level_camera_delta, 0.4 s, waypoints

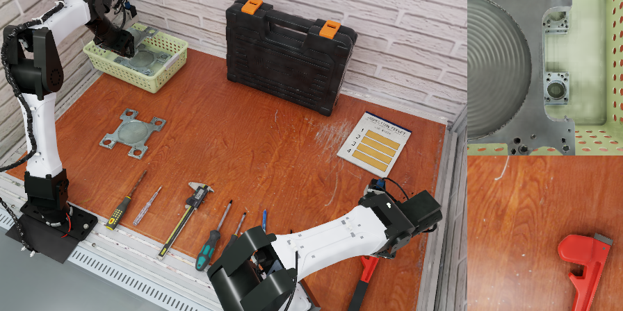R 273 760 351, 10 91 41, 97 0 -25, 55. L -332 747 961, 21 90 38, 87 0 -49, 41. Camera 882, 0 80 60, 100 0 0

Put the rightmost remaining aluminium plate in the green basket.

R500500500500500500501 L515531518490502506459
